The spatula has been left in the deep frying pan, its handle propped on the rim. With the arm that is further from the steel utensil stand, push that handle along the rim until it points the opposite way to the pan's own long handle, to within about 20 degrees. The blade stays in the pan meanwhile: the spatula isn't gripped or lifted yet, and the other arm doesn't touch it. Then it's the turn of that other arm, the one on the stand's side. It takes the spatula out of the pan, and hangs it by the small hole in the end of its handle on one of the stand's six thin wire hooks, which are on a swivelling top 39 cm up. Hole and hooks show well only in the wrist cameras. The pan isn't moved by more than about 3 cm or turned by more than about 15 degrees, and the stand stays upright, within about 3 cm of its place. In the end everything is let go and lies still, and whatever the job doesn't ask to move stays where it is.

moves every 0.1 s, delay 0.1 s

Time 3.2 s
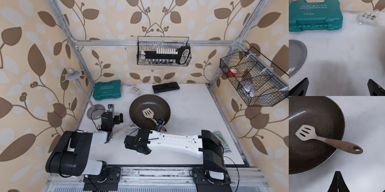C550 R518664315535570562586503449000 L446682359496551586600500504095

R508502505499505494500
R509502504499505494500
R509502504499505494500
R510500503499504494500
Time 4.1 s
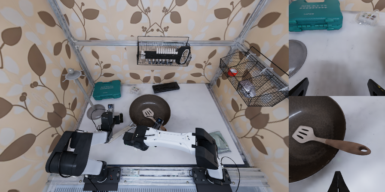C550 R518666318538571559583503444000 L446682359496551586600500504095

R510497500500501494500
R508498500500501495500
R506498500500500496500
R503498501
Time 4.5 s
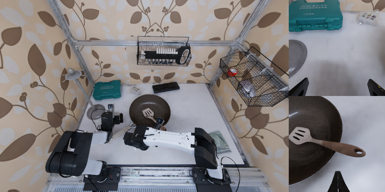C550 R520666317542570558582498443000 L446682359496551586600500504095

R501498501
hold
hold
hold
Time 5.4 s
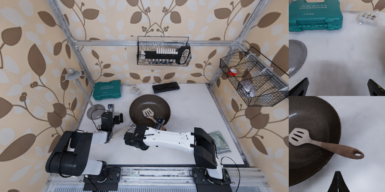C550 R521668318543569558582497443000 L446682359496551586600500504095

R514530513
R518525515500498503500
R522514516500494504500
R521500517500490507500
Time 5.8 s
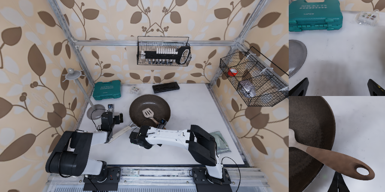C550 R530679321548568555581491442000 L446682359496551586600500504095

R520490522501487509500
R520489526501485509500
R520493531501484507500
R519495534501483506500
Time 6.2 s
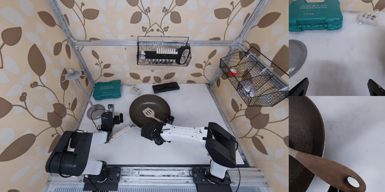C550 R542677328539572557586494449000 L446682359496551586600500504095

R512496531502483505500
R508495534502482505500
R505495537502481506500
R505495539501481506500
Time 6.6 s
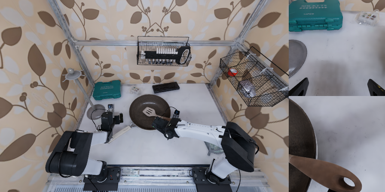C550 R551678337533573560591493459000 L446682359496551586600500504095

R502493542502481506500
R497492545502479507500
R494492545503479507500
R491491547504479507500
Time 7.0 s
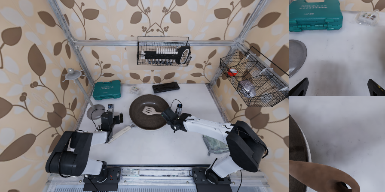C550 R558678349525575561595492470000 L446682359496551586600500504095

R487490548505479506500
R484491548505479506500
R479490553505479506500
R475487555506479507500
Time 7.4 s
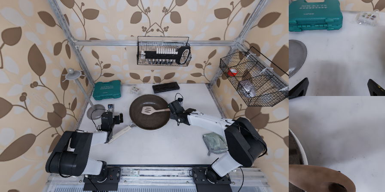C550 R560679361517577562598492483000 L446682359496551586600500504095

R473485554507480507500
R470485553508480507500
R467485553508480507500
R466485551508481507500
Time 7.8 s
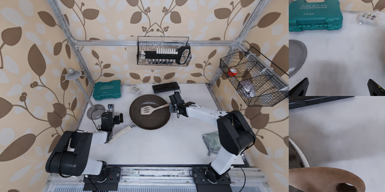C550 R556679375507577563600494497000 L446682359496551586600500504095

R463484549508481507500
R460483548508481507500
R459483545508482507500
R457485542507482506500
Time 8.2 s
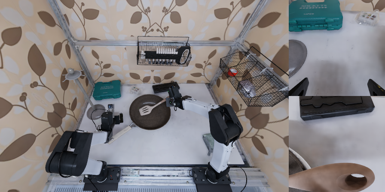C550 R549678389497576565599496509000 L446682359496551586600500504095

R455487537506482505500
R455488534506483505500
R470481512505486505500
R485473492505490505500
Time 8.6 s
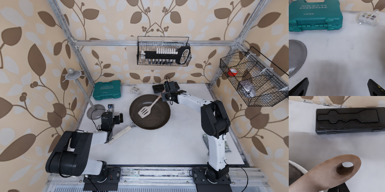C550 R541677399489575566598497519000 L446682359496551586600500504095

R493463479504492505500
R497450475506493505500
R496437479508494507500
R496436480508494507500
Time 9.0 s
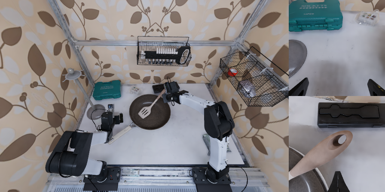C550 R544672391489576564598496522000 L446682359496551586600500504095

R493453486507494506500
R491472491505495505500
R489486496504495504500
R488490497503495504500
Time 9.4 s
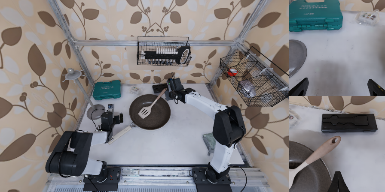C550 R545663388488575565598497522000 L446682359496551586600500504095

R488488499504495505500
R487487500505495505500
R488486501505495505500
R489483503506496504500
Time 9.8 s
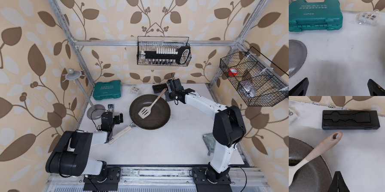C550 R544664387486575564597498524000 L446682359496551586600500504095

R492483504506497504500
R496488503504499502500
R499496502
R500502501
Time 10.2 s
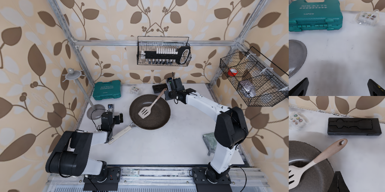C550 R542659388481571568596500526000 L446682359496551586600500504095

R501504500
R501504500
R501504500
R501504500
R501504500
R501504500
R501503500
R501503500
R501503500
R509500494500500500500 L505490504500503500460
R518498489501500500500 L511481508499506501460
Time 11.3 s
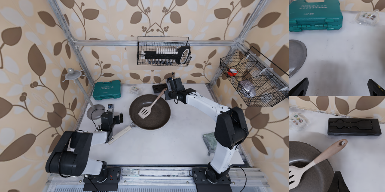C550 R542659388481571568596500526000 L445682358496551586600500504075

R529494483503500500500 L518468513499510501473
R534481481506500502500 L525458518501513502492
R534470486509500504500 L526462516499514502500
R532468487510499504500 L530472513497515503500
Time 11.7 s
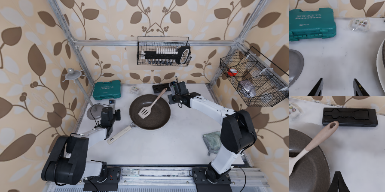C550 R552661380484573567597498525000 L451670364504549587600500495048

R531473485509498504500 L534478511495515503500
R532479482508497503500 L538478512495516503500
R522483488507498503500 L528484509497512503500
R522482488507497503500 L529491509496512503500
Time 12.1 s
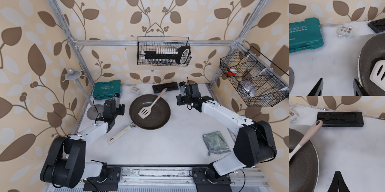C550 R563656375483569571597499524000 L461661369516550585598501481048

R523481487507497503500 L533497509495512504500
R529482481507497503500 L542495513496514504500
R523482486507498502500 L532492511498511503500
R510485493506497502500 L532493511499511502500
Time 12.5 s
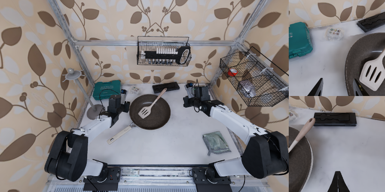C550 R572652370482566573597499524000 L472660372524554581595503470048

R500491499504497502500 L534495511499511503500
R497496500503497502500 L543495515499513503500
R498496500502498502500 L535495511499511502500
R499496500502498501500 L533496511499510502500
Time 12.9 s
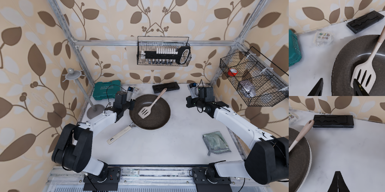C550 R572651370481564574597500526000 L483660375531556577591504460048

R500496500 L535497511499510503500
R500496500 L543498514499512503500
R500496500 L535498510499511503500
R501496500 L534499510499511503500
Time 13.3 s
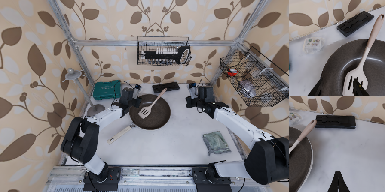C550 R571651369479564574596500528000 L494659379538557573587505451048

R502497500 L535499511500511503500
L543499514500512503500
L536501508500510502500
L535501508499511503500
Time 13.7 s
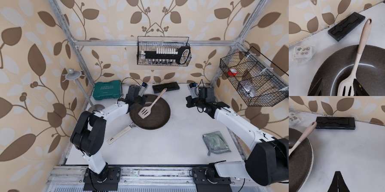C550 R572650370479563575596500528000 L504659383544558569582507443048

L535502510499511503500
L541501514500512503500
L535503508499511503500
L530505505499510503500
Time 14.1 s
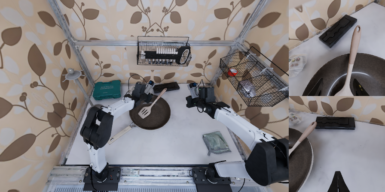C550 R572650370479563575596500528000 L515659387549558565576508436048

L524504505499508502500
L523504506499507502500
L522504505499507502500
L520504503499506502500
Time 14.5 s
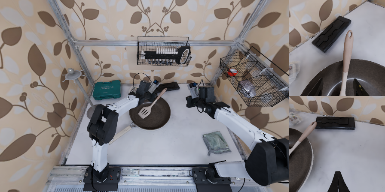C550 R572650370479563575596500528000 L521660389551559562572509432048

L517504503500506502500
L514504502500505502500
L514504503500505501500
L514503503499504501500
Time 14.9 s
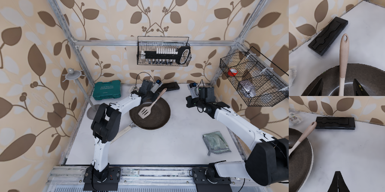C550 R572650370479563575596500528000 L524661390553560560570509429048

L515503503500505501500
L512502501500504501500
L509503500500504501500
L506503499499503501500
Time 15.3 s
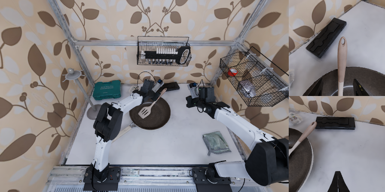C550 R572650370479563575596500528000 L526661390554560559569509428048

L506502500
L506502501
L506502501
L505503500
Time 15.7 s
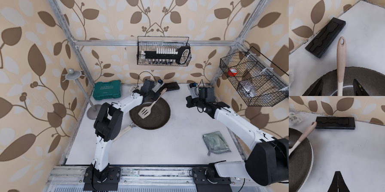C550 R572650369479563575596500528000 L527661391554560558568509427048

L503502499
L502500499
hold
hold
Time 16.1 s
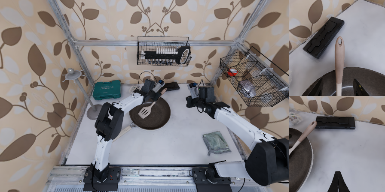C550 R572650369479563575596500528000 L528661390555561557567509426048

hold
hold
L504504503
L509509507500499498500
L515515512
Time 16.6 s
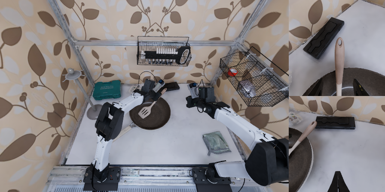C550 R572650369479563575596500528000 L529662391555561557567509426048

L518519514500499497500
L516514514501499496500
L513508514502498496500
L511502514502498496500
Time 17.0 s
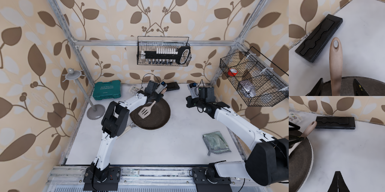C550 R572650369479563575596500528000 L533670394555563555566508425048

L511498514503498496500
L509499512502498496500
L508501509501498497500
L507503509501498497500
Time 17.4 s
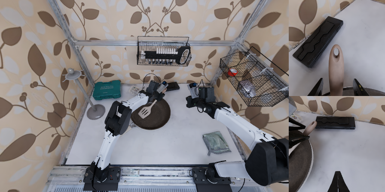C550 R572650369479563575596500528000 L536671397556561556566509425048

L506503508501498498500
L504502507500498498500
L504501506500498498500
L503500505500498498500
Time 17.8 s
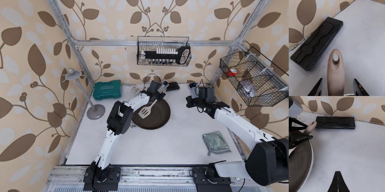C550 R572650369479563575596500528000 L538672399557560557566509425048

L502501503500498498460
L501502502499498499460
L500502502499498499473
L500502502499498499477
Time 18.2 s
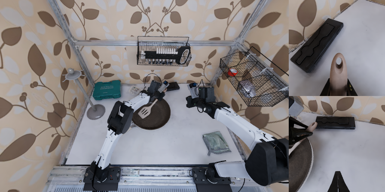C550 R572650369479563575596500528000 L538672399557560557566509425024

L500502502500498498477
L500502502500498498477
L500502502
L500502502
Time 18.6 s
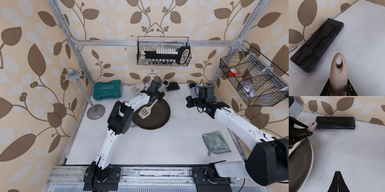C550 R572650369479563575596500528000 L538672400557559557567507426024

L500502501
L500502501
L500502501
L500502500
L500502500
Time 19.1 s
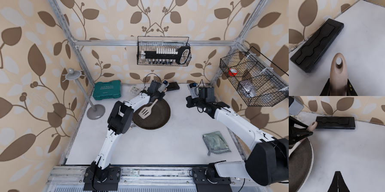C550 R572650369479563575596500528000 L539672400557559557567507426024

L500502500
L500502499
L499502499
L499503499
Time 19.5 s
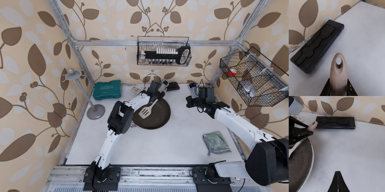C550 R572650369479563575596500528000 L539672400557558558567507426024

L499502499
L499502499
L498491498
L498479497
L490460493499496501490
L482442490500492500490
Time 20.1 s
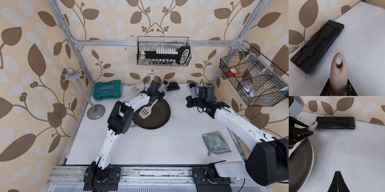C550 R572650369479563575596500528000 L538672400557559558567507426024

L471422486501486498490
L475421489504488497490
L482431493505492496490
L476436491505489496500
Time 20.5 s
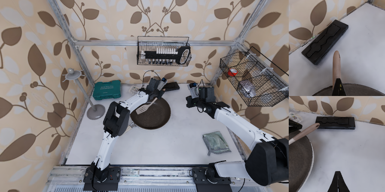C550 R572650369479563575596500528000 L533657397551557564574507433000

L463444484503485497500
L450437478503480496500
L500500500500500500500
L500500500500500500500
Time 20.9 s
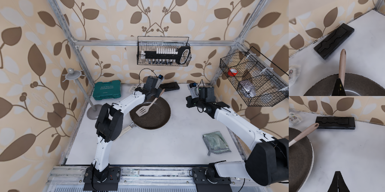C550 R572650369479563575596500528000 L526649393544556570582507443000

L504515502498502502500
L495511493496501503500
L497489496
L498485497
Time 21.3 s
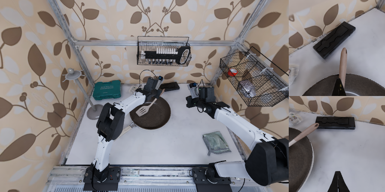C550 R572650369479563575596500528000 L527657395544559568581507442000

L498485497
L501487499498502499540
L503490500496504499540
L507497504492507498530
L511509507489509498507
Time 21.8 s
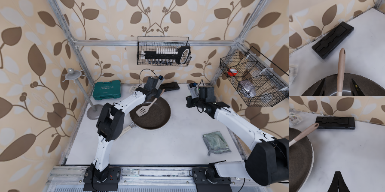C550 R572650369479563575596500528000 L529653394547559565579504439042

L511529507485510500500
L507542506484509502500
L505542505486508503500
L505533504489506502500
